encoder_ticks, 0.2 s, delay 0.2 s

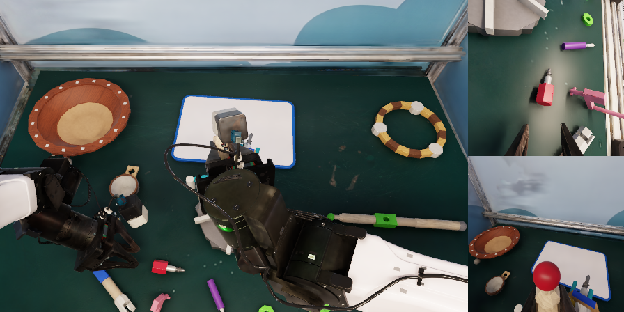R joints 65 84 62 3 47 15, 295 22 277, 94 26 -24, 26 -96 -1, 18. L joints 1 92 47 -58 43 78, 202 196 56, -15 -69 -71, -92 -17 36, 35. Camera 4 10 703, 54 -1 -84, -1 -100 1
2783,3007,2749,2085,2583,2220,18,2064,3098,2581,1393,2541,2936,35

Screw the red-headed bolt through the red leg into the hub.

2783,3007,2749,2085,2583,2220,0,2050,3103,2570,1429,2550,2917,35
